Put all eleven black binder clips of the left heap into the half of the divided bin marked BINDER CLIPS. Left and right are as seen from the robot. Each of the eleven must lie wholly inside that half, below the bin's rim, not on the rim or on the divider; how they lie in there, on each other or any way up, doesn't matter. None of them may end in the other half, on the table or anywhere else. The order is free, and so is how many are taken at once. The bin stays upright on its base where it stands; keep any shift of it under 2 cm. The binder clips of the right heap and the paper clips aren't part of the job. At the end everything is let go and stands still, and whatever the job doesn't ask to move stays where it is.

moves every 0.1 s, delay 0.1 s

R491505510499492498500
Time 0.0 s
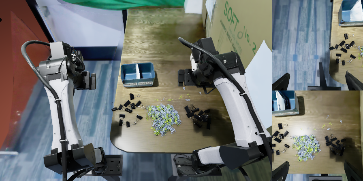C555 R555642357500589545600502497092 L441641356497587549600501503092

R481510520497485495500
R463521537495471492489
R447526549496460490489
R437532550497452490487
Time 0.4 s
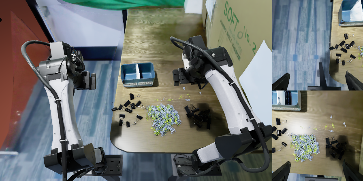C555 R550649365499592538599496513084 L441641356497587549600501503092

R434535545497448490492
R432539538499447491488
R430541535500446492491
R430545527500446493491
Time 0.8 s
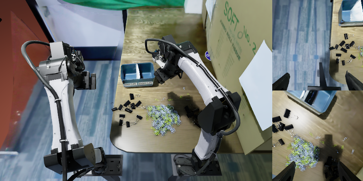C555 R530665381492596528580489560068 L441641356497587549600501503092

R430548524501447494495
R430552517501447496500
R430554512502447497500
R433553505502449498500
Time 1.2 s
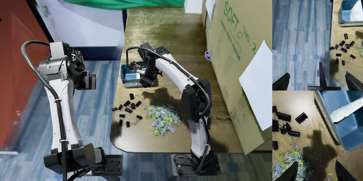C555 R509684389487597519538487592062 L441641356497587549600501503092

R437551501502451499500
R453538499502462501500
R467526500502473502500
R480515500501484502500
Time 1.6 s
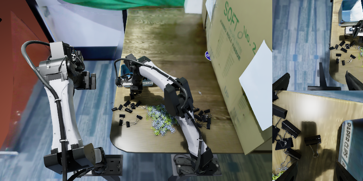C555 R493703389484598510494489599062 L441641356497587549600501503092

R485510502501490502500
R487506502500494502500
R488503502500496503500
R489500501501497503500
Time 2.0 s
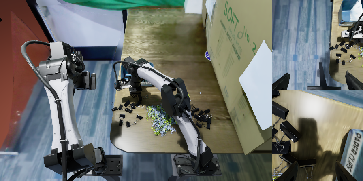C555 R492707389484598508485489598062 L441641356497587549600501503092

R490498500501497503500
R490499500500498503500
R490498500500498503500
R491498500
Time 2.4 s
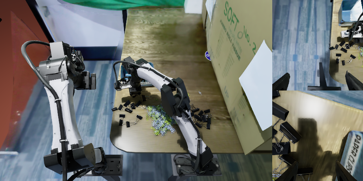C555 R491707390483598508484489598062 L441641356497587549600501503092

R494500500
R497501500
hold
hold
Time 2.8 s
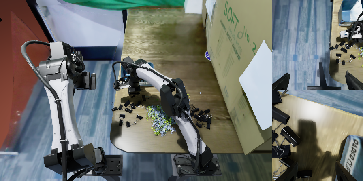C555 R489707389481598508483489598062 L441641356497587549600501503092

hold
R508500501
R517500501499501499500
R536501496497502498500
R552499493496503498500
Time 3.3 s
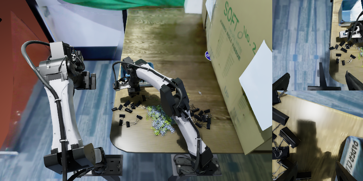C555 R490709389481598507482489598061 L441641356497587549600501503092

R553490495497504499500
R543479498500504501500
R523478499503502502500
R512482497502500502500
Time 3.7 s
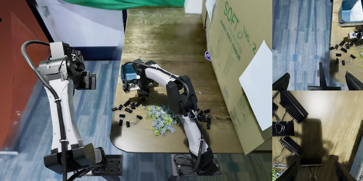C555 R504712387484599502486495599061 L441641356497587549600501503092

R508486497
R508487497
R508487497
R508487497
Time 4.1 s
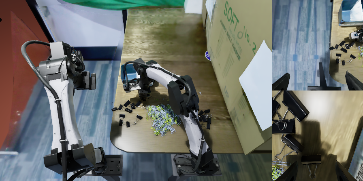C555 R504711387483599503484495599061 L441641356497587549600501503092

R507487499
R505490500
R504496499
R502501498
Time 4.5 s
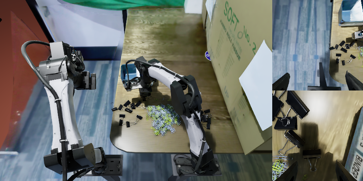C555 R505707387482598505485493599061 L441641356497587549600501503092

R501503498
R500502499
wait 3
R503509498498498499500
R505518496497495497500
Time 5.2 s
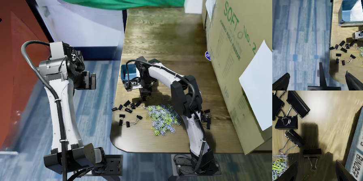C555 R506707387482598504485493599061 L441641356497587549600501503092

R506523495495495496500
R505528495494496496500
R505533495493498496500
R505536495493499495500
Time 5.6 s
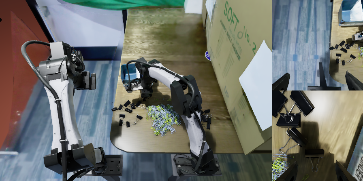C555 R507709386484599502481495598061 L441641356497587549600501503092

R504530495494499496500
R503523496495500497500
R503519497496500497500
R502518498496500498500
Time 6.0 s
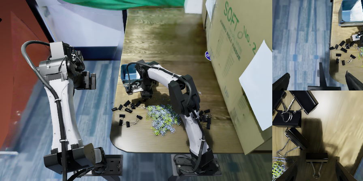C555 R507713385485599499481498598061 L441641356497587549600501503092

R502518498497500498500
R502518498497500498500
R502514498497500498500
R502509498
R501503501
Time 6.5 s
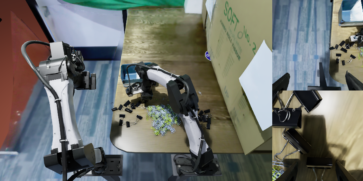C555 R508717384487599496481502598061 L441641356497587549600501503092

hold
hold
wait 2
R499499500500500500460
R499499500500500500460
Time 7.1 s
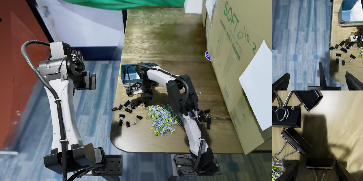C555 R508718384487599495481502598051 L441641356497587549600501503092

R499499501501500500477
R499499501501500500486
R499499500500500500486
R499499500500500500486
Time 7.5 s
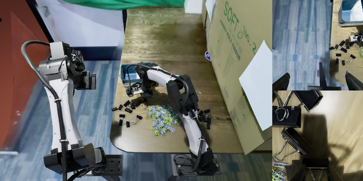C555 R508718384487599495481502598031 L441641356497587549600501503092

R498487503503500502490
R496475506506500503490
R494452510511500506490
R492429515516500510490
R489408530522502514490
R488399541526504517490
R490407556526506518490
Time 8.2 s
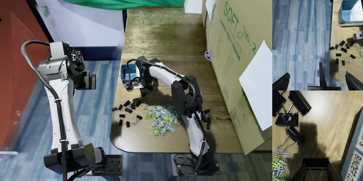C555 R506703389480598508482488598031 L441641356497587549600501503092

R492417563525507519490
R495436571522508518490
R498456574518508517490
R501497566509508512490
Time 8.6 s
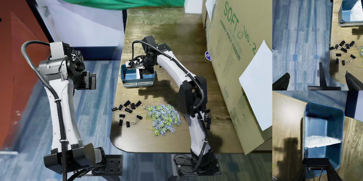C555 R505678411465586538493457590031 L441641356497587549600501503092

R504525557503507509490
R501535535498505505490
R499532519496503503490
R496512508498501503490
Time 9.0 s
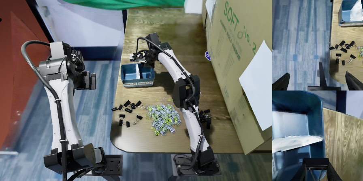C555 R507688428463583542501455589031 L441641356497587549600501503092

R495496504500501504490
R497489503501501504490
R497489502501501503490
R498492501501502503490
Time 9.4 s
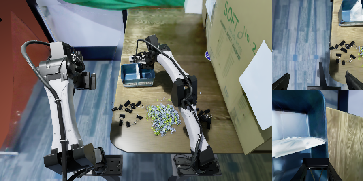C555 R506691429462583541501456590031 L441641356497587549600501503092

R499493501501502502490
R499495501
R500495500
R500495499
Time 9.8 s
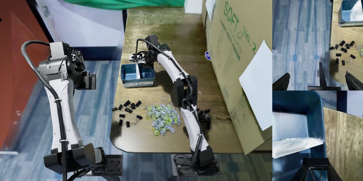C555 R506690430462582542503455589031 L441641356497587549600501503092

R500496500
R500496500
R500496499
R500496499
R500496499
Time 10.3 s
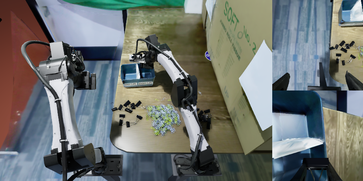C555 R506690430462582542504456590031 L441641356497587549600501503092

R500494500
R500493500
R499494500
R500505501499499500490
R500517501497499499490
R501531500495499498490
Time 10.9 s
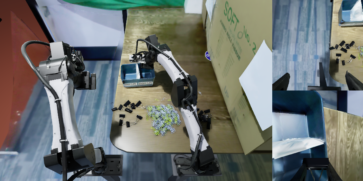C555 R506690430462582542504456590031 L441641356497587549600501503092

R502545500492499497490
R502554499491499496505
R503561499490499496500
R503559498490499496507
R504554497491499496500
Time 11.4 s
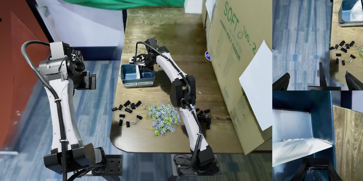C555 R506698429463585538503460592031 L441641356497587549600501503092

R504545498492499497500
R503536498494499497500
R503530499495499498500
R503526499496499498500
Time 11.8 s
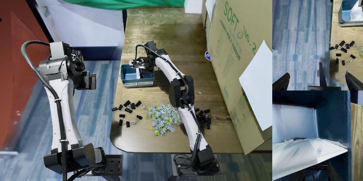C555 R506704429464586535503464593032 L441641356497587549600501503092

R503526499496499498500
R503526499496499498500
R502524499496499498500
R502517500497500498500
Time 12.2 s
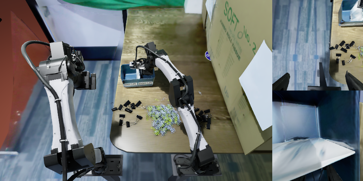C555 R507707429464588533502466594032 L441641356497587549600501503092

R500505500499500499515
R499495502502500500515
R499494502502500500508
R500494501
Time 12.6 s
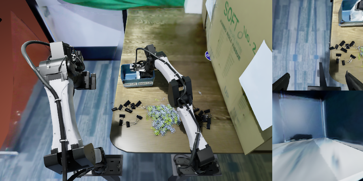C555 R507712428465589530501468595045 L441641356497587549600501503092

R500495501
R500495501
R500495501
R500495501
R500495500
R500495501
R500496500
R500496500
R500496500
R500496499
R500496499
R499496499
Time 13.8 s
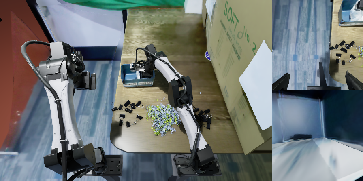C555 R507711429465589531502468595045 L441641356497587549600501503092

R499498499
hold
hold
hold
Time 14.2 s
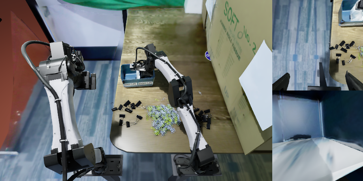C555 R507710429465588531502467594045 L441641356497587549600501503092

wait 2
R500487502502500501500
R499474503504500502500
R498451504509500504500
R498433505512500505500
R495419499511504508500
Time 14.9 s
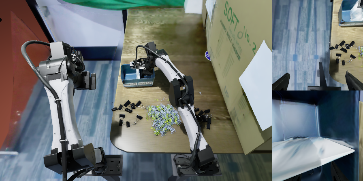C555 R507703429464586535502463593045 L441641356497587549600501503092

R492417493509508510500
R482445476495521513505
R472474461482532516505
R464503450471540518506
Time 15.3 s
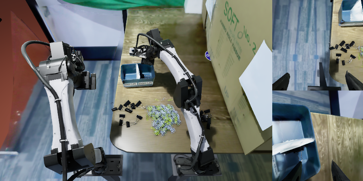C555 R505676427460578548517455588049 L441641356497587549600501503092

R465519447466546518500
R473523449466551517506
R478520452468554516505
R482518451470556514506
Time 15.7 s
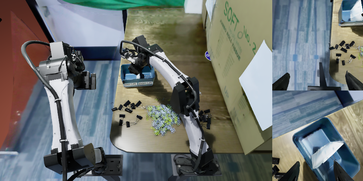C555 R492679409464585538556487582056 L441641356497587549600501503092

R484520450472557512500
R488525449474558509500
R491530450475559507500
R495535450478560504500
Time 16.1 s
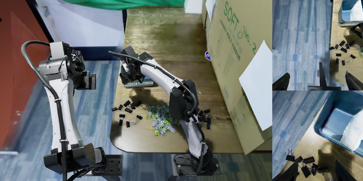C555 R485685391472591530589513543061 L441641356497587549600501503092

R498537450480561502500
R503539451484560499500
R506539453487559497500
R508532467492547496500
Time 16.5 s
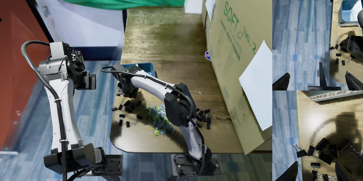C555 R482697374487597522598516488061 L441641356497587549600501503092

R508525480496536496500
R508521492498523495500
R508522496498515494500
R506520497498508494500
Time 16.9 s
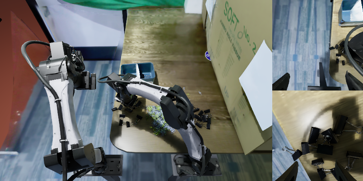C555 R483702367495598519589514456061 L441641356497587549600501503092

R505520497498505494500
R505519497498503494500
R505519497498502494500
R505520497498501494500
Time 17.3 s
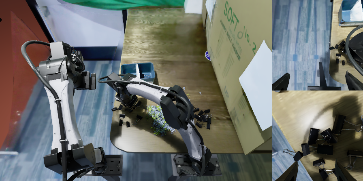C555 R483702367495598520586514452061 L441641356497587549600501503092

R505520496498501494500
R504519497498500494500
R504515497498500495500
R502508499
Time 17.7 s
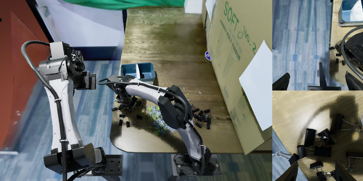C555 R484706366499598518587510451061 L441641356497587549600501503092

hold
hold
hold
R499508498499500499500
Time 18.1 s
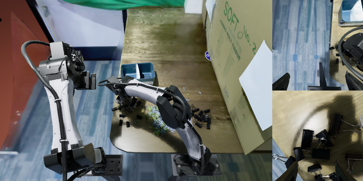C555 R484707366501598518587508451061 L441641356497587549600501503092

R499516495497500498500
R501522494496500496500
R503525494496500495500
R503522496496500496500
R503520496497500496500
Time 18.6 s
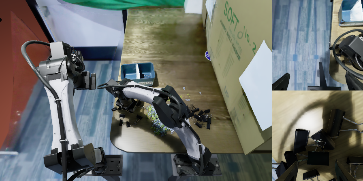C555 R485714364505599514587502451061 L441641356497587549600501503092

R502513498498500498500
R500507499
R500502499
hold
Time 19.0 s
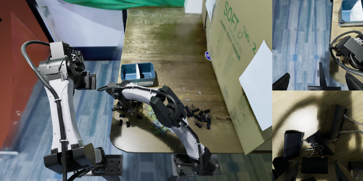C555 R485717364508599512587499451061 L441641356497587549600501503092

hold
R500501500499500500460
R500501500499500500460
R499501500500500501476
R499501501500500501477
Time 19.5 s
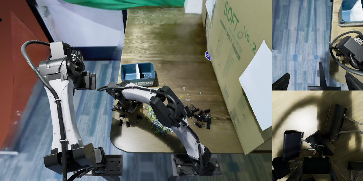C555 R486717363508599512587499451040 L441641356497587549600501503092

R500501499499500500477
R497487502501500503490
R494474504504500506490
R491449510508497511490
R488424515512495515490
R490409533517479515490
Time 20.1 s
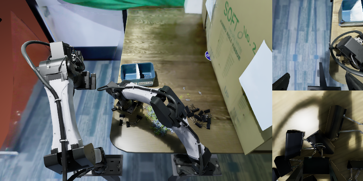C555 R485714364506599514587501451040 L441641356497587549600501503092

R493407549520465512490
R501420562521454504490
R508433568523448497490
R511442565524444491490
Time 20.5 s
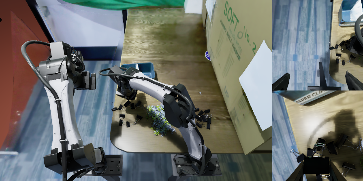C555 R484694377492596528597514480040 L441641356497587549600501503092

R513450563524443486490
R516460562524443481490
R520471562523444477490
R525481561522445473490
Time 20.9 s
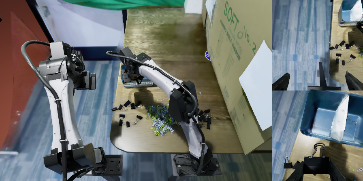C555 R491681397486590542595500532040 L441641356497587549600501503092

R528482561522445472490
R532483560521446470490
R534483559521446468490
R535495554518449467490
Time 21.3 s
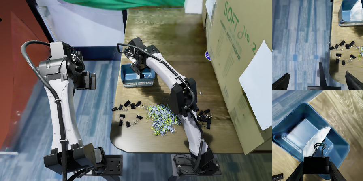C555 R502680416488586550563468570040 L441641356497587549600501503092

R534507549515451467490
R523520535508463475490
R512526522503474483490
R502513512502484491490
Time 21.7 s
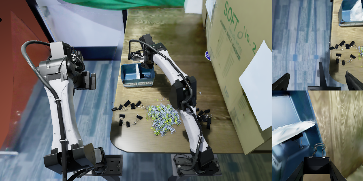C555 R514687429493585552518450584040 L441641356497587549600501503092

R497497508503490497490
R497485508504494501490
R497482507504496502490
R498486505503497502490
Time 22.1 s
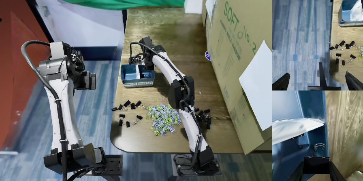C555 R514691430494586551507449586040 L441641356497587549600501503092

R498491504502497502490
R499493503501498502490
R500494503
R502496502
